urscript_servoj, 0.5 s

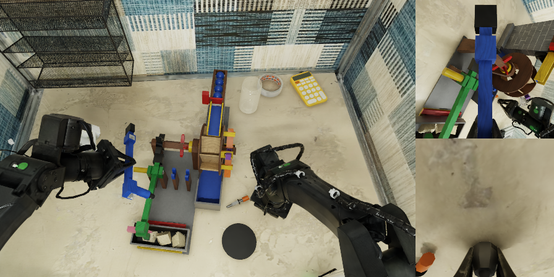R joints 20 91 49 -45 0 53, 238 -219 16, 1 1 -100, -56 -83 -1, 25. L joints -18 77 69 -47 25 -53, 307 134 211, 35 -56 -75, 33 -68 66, 14. Camera 19 -46 827, 49 -2 -87, -5 -100 -1
servoj([0.3475, 1.5959, 0.8487, -0.7921, -0.0040, 0.9325]) # right
rq_move(187) # right
servoj([-0.3165, 1.3425, 1.1962, -0.8118, 0.4288, -0.9313]) # left
rq_move(217) # left

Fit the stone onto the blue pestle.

servoj([0.3478, 1.5213, 0.9281, -0.9370, -0.0174, 0.9175]) # right
rq_move(255) # right
servoj([-0.3246, 1.2859, 1.0939, -0.6281, 0.5177, -0.9648]) # left
rq_move(255) # left
